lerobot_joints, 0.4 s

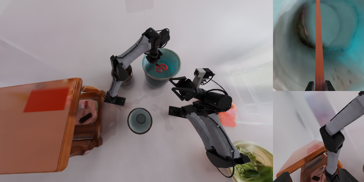R joints 25 22 22 35 -55 59, 84 -111 561, 7 94 32, 87 10 -48, 65. L joints -43 128 139 -88 0 -87, 343 -10 380, 17 -14 -98, 66 -72 21, 16. Camera -81 0 916, 27 15 -95, 20 -98 -10
{"right_j1.pos": 25.4, "right_j2.pos": 21.9, "right_j3.pos": 21.6, "right_j4.pos": 34.5, "right_j5.pos": -55.4, "right_j6.pos": 58.6, "right_grip.pos": 71, "left_j1.pos": -43.3, "left_j2.pos": 128.2, "left_j3.pos": 138.7, "left_j4.pos": -87.5, "left_j5.pos": -0.4, "left_j6.pos": -86.5, "left_grip.pos": 17}

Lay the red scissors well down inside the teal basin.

{"right_j1.pos": 25.4, "right_j2.pos": 21.9, "right_j3.pos": 21.6, "right_j4.pos": 34.5, "right_j5.pos": -55.4, "right_j6.pos": 58.6, "right_grip.pos": 71, "left_j1.pos": -44.5, "left_j2.pos": 139.4, "left_j3.pos": 144.1, "left_j4.pos": -77.8, "left_j5.pos": -2.9, "left_j6.pos": -83.7, "left_grip.pos": 0}
